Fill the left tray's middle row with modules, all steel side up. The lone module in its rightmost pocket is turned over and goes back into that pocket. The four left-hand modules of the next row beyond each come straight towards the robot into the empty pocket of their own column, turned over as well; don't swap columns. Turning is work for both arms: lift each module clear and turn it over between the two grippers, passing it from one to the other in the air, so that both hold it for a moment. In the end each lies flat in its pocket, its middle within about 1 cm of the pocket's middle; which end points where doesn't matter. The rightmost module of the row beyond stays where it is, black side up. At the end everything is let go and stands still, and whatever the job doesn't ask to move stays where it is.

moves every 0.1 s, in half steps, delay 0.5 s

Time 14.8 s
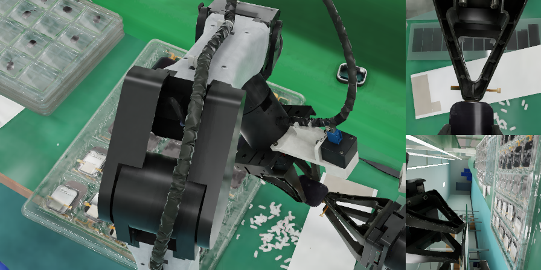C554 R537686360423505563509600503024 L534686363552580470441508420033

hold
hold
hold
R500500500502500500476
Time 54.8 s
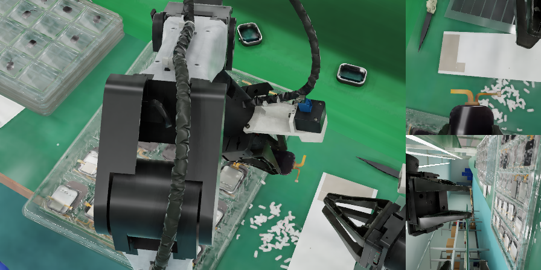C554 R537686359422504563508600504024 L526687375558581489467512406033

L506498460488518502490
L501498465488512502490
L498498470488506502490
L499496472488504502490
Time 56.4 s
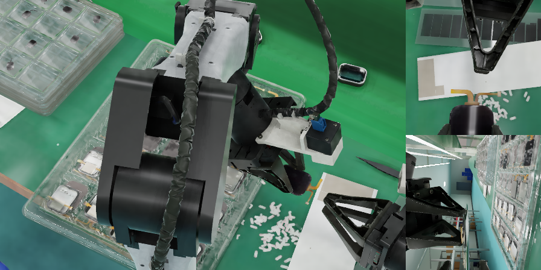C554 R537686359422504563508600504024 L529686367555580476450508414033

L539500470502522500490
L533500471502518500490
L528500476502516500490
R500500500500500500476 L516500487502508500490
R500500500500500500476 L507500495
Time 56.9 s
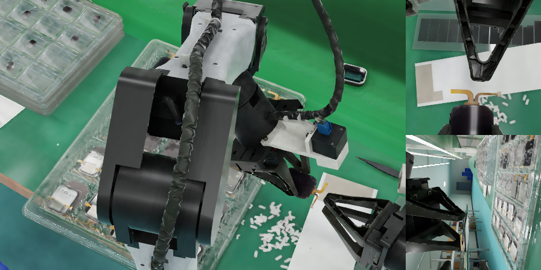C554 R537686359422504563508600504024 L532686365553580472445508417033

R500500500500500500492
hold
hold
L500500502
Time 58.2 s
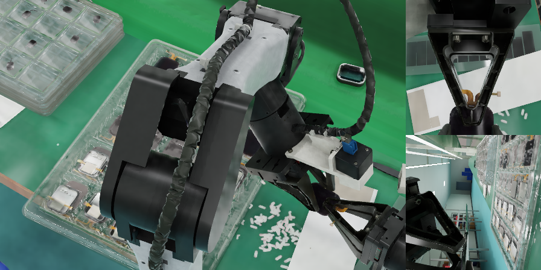C554 R537686359422504563509600504002 L537686360550580467436508423033

R500496500618494406499 L470500524500484500500
R500496500628494396499 L472500522500484500500
R500496502636494392499 L472500522500484500500
R500498500637494390499 L480500514500488500500
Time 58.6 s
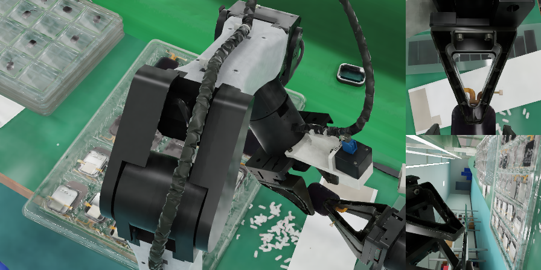C554 R537686359422504563515598512002 L536686361551580469438509422051

R500496500639492387499 L487500509500492500500
R500498500641492387499 L494500503
R500498500641494387499 L494500501
R500498500641494387499 L496500501
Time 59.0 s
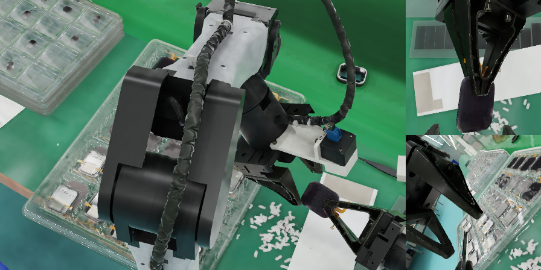C554 R537686360422504563551563559002 L532686365553580473445509417051

R500498500639494387499 L496500501
R500500500639494387499 L505500493498502500500
R500500500637494388499 L513502485498508500500
R500500500618494404499 L521504480498512500500
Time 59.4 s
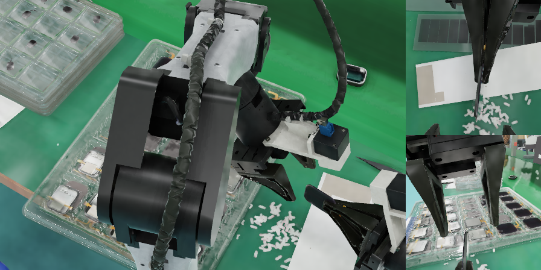C554 R537686360422504563562485577002 L531686366554580474446509416051

R500502500597496422499 L522504477498514500500
R500502500574496439499 L522504477498512500500
R500502500558496452499 L519504480498510500500
R500502500537498468499 L517504482498510500500
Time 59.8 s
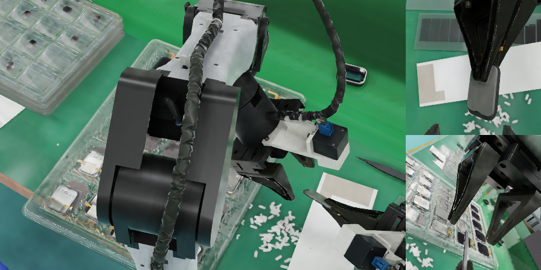C554 R537686360422504563532416544002 L531686366554580475447509416051

R500502500521498482499 L517502482500510500500
R500502500510498490499 L517502484500510500500
R500502500505498495499 L515502485500508500500
L510502490498506500500
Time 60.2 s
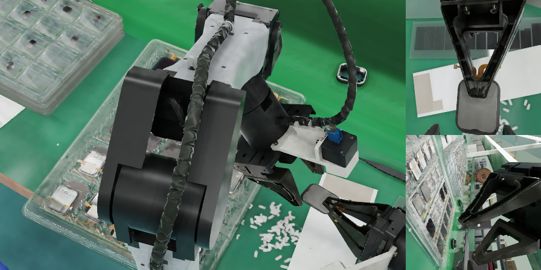C554 R537685360422503563500400505002 L534686363552580471442509419051

L505502493
L503502495
L503502495
L503502495
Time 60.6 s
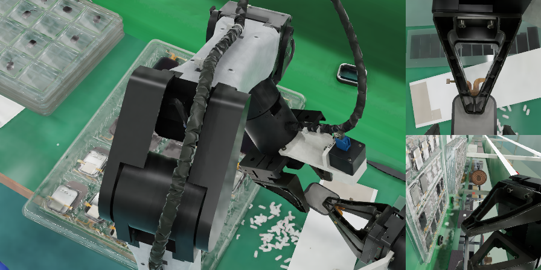C554 R537685360422504563493400496002 L536686361551580469438509422051

L503502495
L503502495
hold
hold
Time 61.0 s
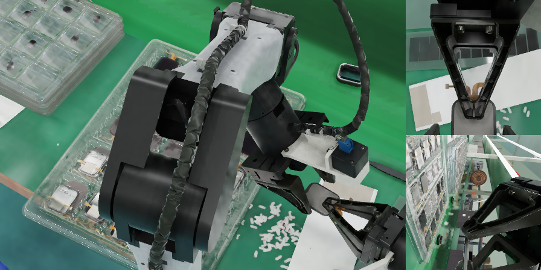C554 R537686360422504563492400496002 L536686361551580469438509422051

L500502500498500500474
L500504500498500500474
L500504500500500500485
L500502500500500500492
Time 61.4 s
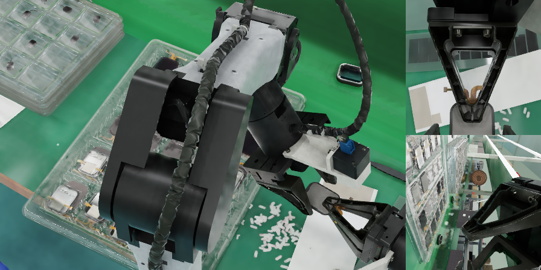C554 R537686360422504563492400496002 L537686361551580469437509423051

R500498498500500500523 L500502500500500500492
R500498498500500500523 L500502500500500500492
R500498498500500500516 L497502505500498500490
L492502510500494500490
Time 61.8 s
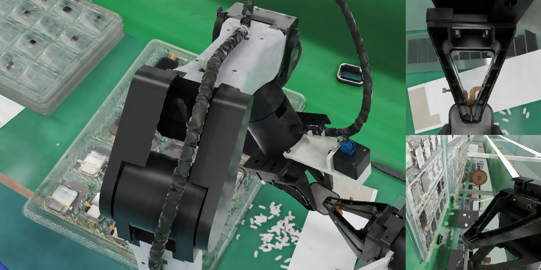C554 R537686360423504563492400496002 L536686361550580468437509423034

L479500520500488500490
L467500529500482500490
L457500539500468498490
L451500540500458498490
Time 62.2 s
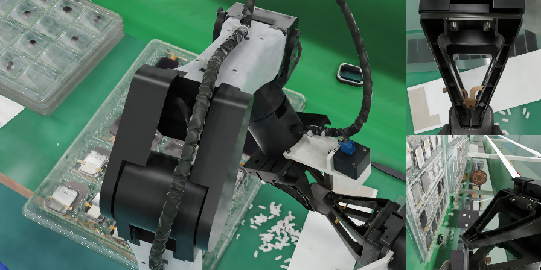C554 R537686360422504563492400496024 L537687361550580468437508423034

L451502540502452498490
L453496542504448497490
L456490545507446495490
L457490549507444495490
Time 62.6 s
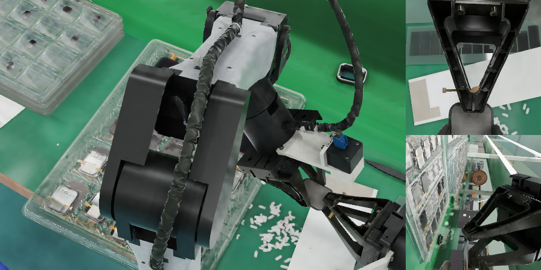C554 R537686360422504563492400496024 L533687364553580472444508418034

L457494549505444495490
L455494552505444495490
L455494552505444495490
L453494554507444495490
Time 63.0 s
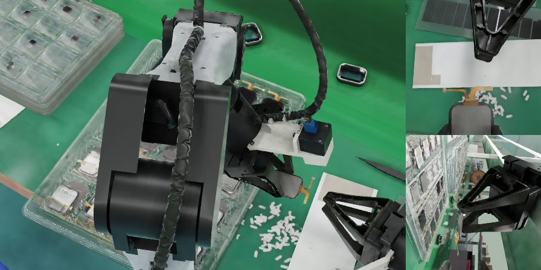C554 R537685360422504563491400496024 L524689369557580484465506406034

L453496554507444497490
L451496554507442497490
L450496557507442497490
L446498557510442498490
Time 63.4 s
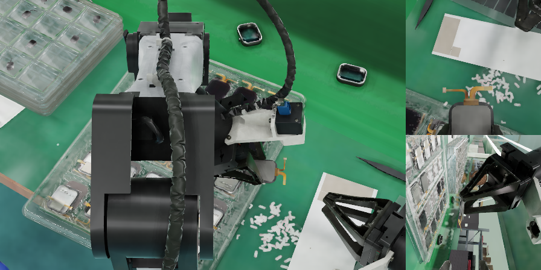C554 R537686360422504563492400496024 L517690375560580499492505400034

L444500560510442498490
L442502560510442500490
L440502560511440502490
L437504563511440504490
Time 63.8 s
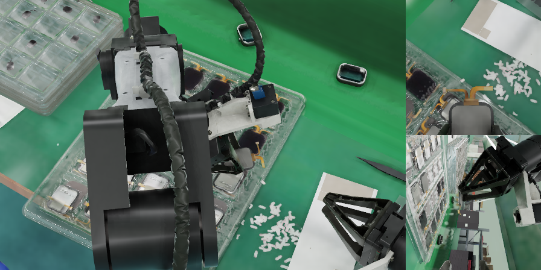C554 R537686360422504563492400496024 L510692380558580515520504402034

L437506561511438504490
L433506564511438504490
L435512564511438504490
L437512563513438506490
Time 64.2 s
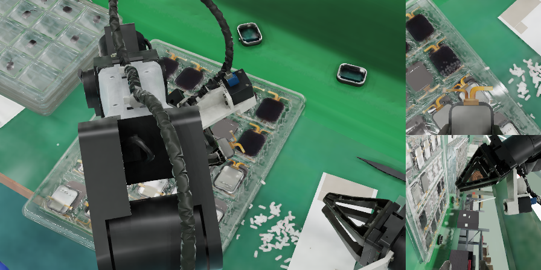C554 R537686360422504563492400496024 L502695386553579530548501412034

L449508553513452506490
L456510547511456506490
L462510546511460506490
L465514541511462504490
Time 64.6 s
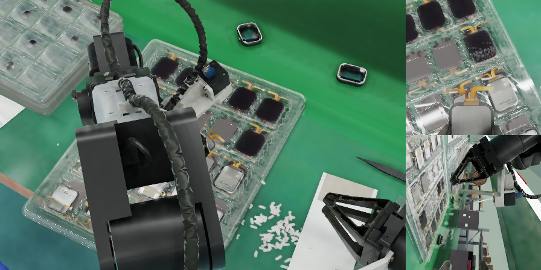C554 R537686360422504563492400496024 L497698391544580540567501426034

L468510537511466504490
L476504533511476504490
L481500530511484506490
L485502525509490504490
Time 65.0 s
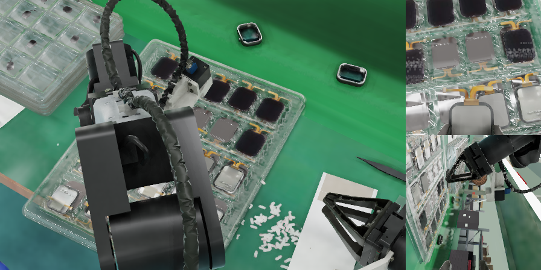C554 R537686360422504563492400496024 L492703395534581548581501441034

L487506519505492505490
L487506517505494505490
L487498519507494505490
L488494521509496504490
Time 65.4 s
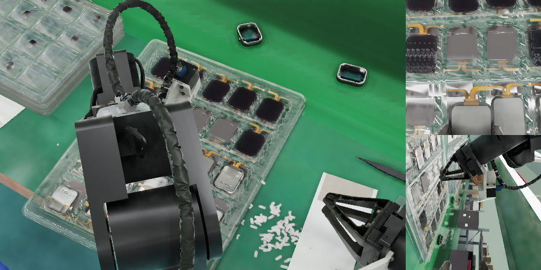C554 R537686360422504563492400496024 L490706396528581551587500451034

L488490521509496504490
L488490521509496506490
L488488521511496506490
L488486521511496506490
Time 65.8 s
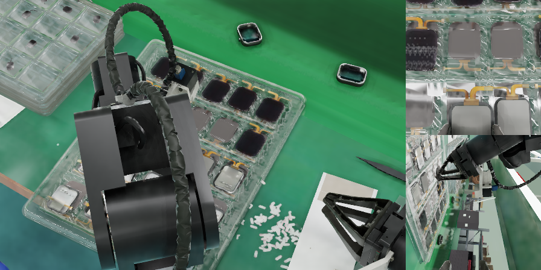C554 R537686360422504563492400496024 L490709396528582549588499452033

L489488518509496504490
L492490514507496503490
L494492509
L497494505
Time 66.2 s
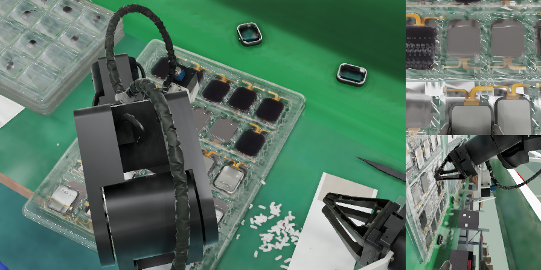C554 R537686360422504563492400496024 L489709396528582550588499452033

L498496502
hold
hold
hold
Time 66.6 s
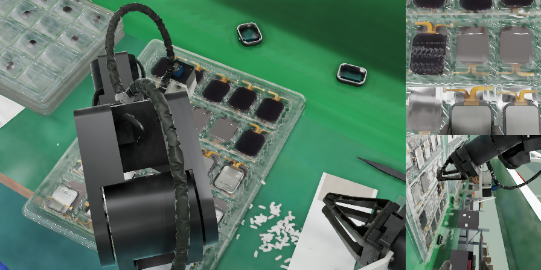C554 R537686360422504563492400496024 L488708398526581552589502453033

L501508496496500499490
L503518493494500499490
L504526491489502498490
L504534487487500496490
L504534487487502496490
L504526489491502498490
L503516493494502499514
L503512495496502499508
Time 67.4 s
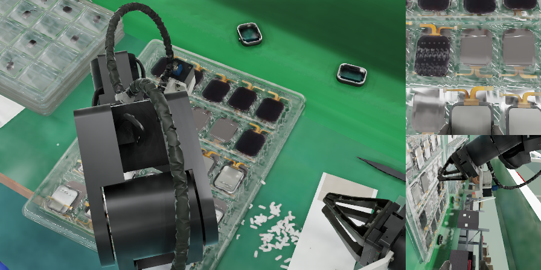C554 R537686360422504563492400496024 L488708398525581552589502454033

L501508496498502498505
L502502498
L501484504506502501500
L502464510513502504500
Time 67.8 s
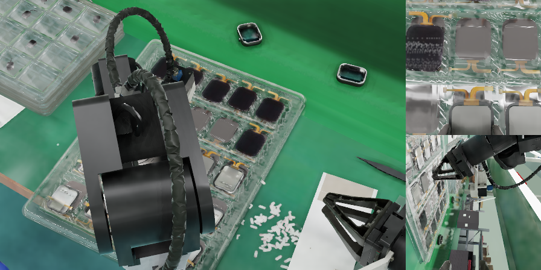C554 R537686360422504563492400496024 L488711397526583549589500454036

L500452533511502502500
L502448553
L498468572498502500505
L496490572494502499505
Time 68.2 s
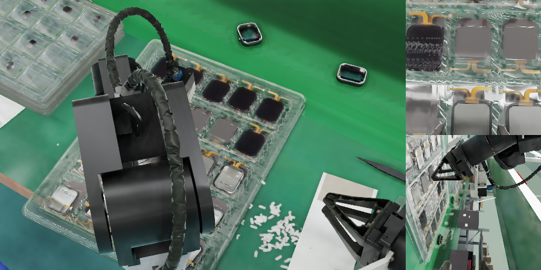C554 R537686360422504563492400496024 L488711397526583550589500454042

L494516554487500498500
L497522537487500496500
L500516522489500498500
L501518518491500498500
